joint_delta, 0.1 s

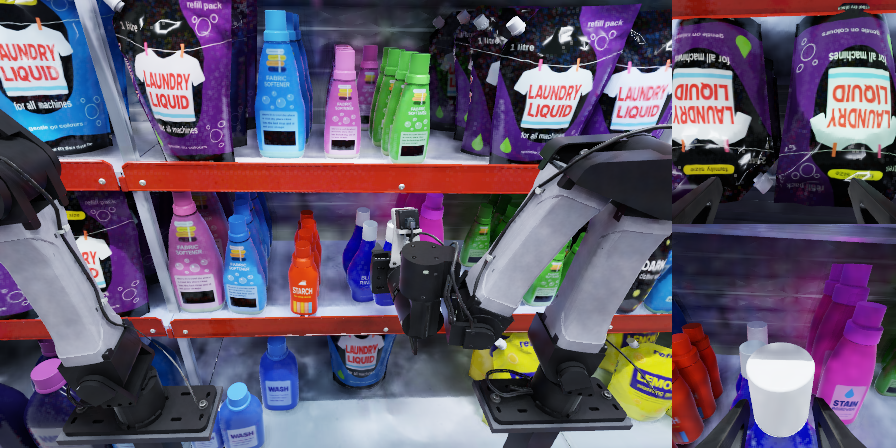R joints 81 88 18 68 78 1, 200 -84 171, 100 4 -2, 4 -100 4, 49. L joints 95 94 82 -87 56 -78, 110 588 225, 83 -1 -56, 2 100 0, 92. Camera -326 40 519, 87 -3 -49, -3 -100 1

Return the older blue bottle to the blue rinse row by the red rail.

R502508521478483529456
